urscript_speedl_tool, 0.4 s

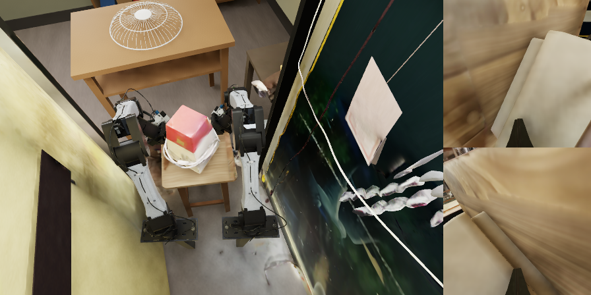R -62 881 523, -68 68 -27, 73 68 -11, 0. L -218 864 479, 68 73 -7, 73 -68 5, 0. Camera 913, -1 89 46, 100 1 0

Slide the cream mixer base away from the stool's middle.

speedl(in_tool([-0.045, -0.044, 0.013, 0.04, -0.26, -0.31]), a=5) # right
rq_move(255) # right
speedl(in_tool([-0.014, 0.022, 0.016, -0.13, 0.00, -0.26]), a=5) # left
rq_move(255) # left
